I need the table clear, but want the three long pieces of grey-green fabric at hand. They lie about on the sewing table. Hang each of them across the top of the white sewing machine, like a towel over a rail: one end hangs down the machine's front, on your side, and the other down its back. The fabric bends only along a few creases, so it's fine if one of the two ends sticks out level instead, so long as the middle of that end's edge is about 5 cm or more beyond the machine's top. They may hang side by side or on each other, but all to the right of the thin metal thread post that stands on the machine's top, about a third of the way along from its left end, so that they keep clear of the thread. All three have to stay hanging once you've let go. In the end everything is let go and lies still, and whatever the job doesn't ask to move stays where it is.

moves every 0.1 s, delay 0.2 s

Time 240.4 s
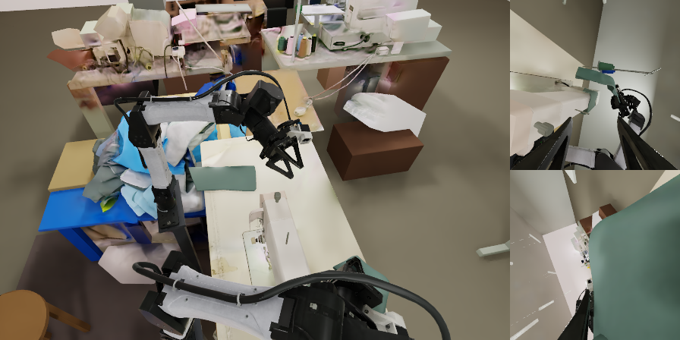C548 R545626303545537581454588485010 L523630360558535427524406474058

hold
hold
hold
hold
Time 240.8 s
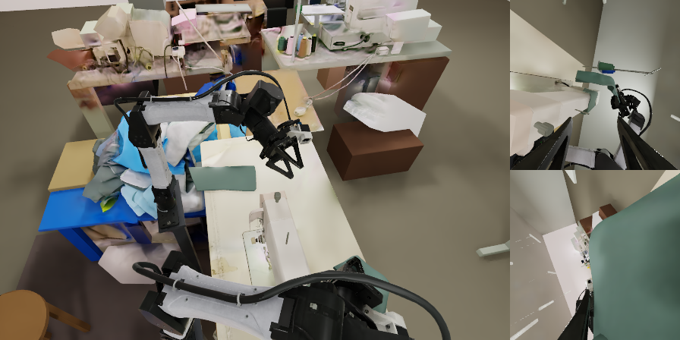C548 R545626303545537581455588485010 L523630360558535427523406474058

hold
hold
hold
hold
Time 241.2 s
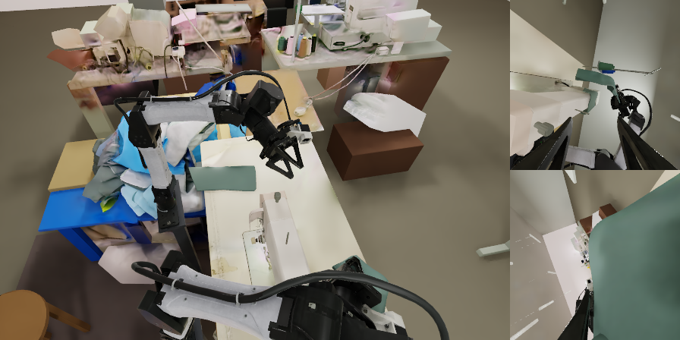C548 R544626303545537581455588485010 L523630360558535427523406474058

hold
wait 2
R500501501500503502491
R500502502501506503491
R498503504502512506491
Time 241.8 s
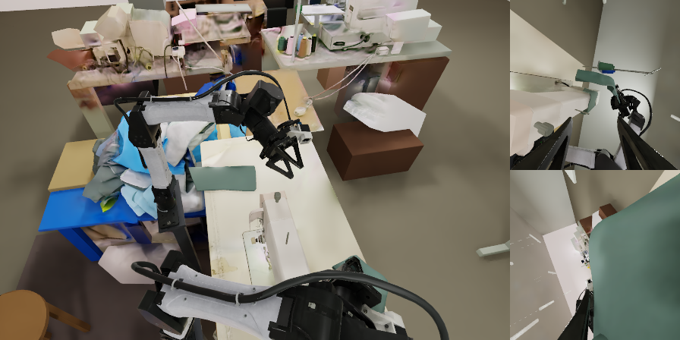C548 R544626303546537581455588485010 L523630360558535427523406474058

R497505504504516510491
R495507505505522514491
R496510504507525517491
R488507497511526519491
